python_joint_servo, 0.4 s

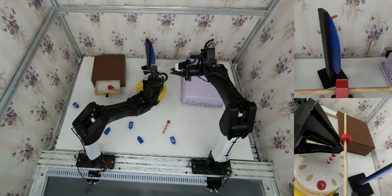R joints 9 108 94 -34 -61 -73, 425 -85 263, 19 92 -35, 89 -1 46, 11. L joints -47 102 67 21 -44 -11, 421 13 237, 98 -5 -18, -4 -100 2, 7. Camera -140 16 950, 50 3 -86, 5 -100 -1
right.servo_j([0.151, 1.886, 1.637, -0.589, -1.061, -1.267])
right.gripper.move(0.011)
left.servo_j([-0.828, 1.787, 1.165, 0.367, -0.770, -0.198])
left.gripper.move(0.007)

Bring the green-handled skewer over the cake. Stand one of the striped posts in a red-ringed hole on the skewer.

right.servo_j([0.151, 1.886, 1.637, -0.591, -1.061, -1.267])
right.gripper.move(0.000)
left.servo_j([-0.899, 1.902, 1.312, 0.298, -0.860, -0.222])
left.gripper.move(0.000)
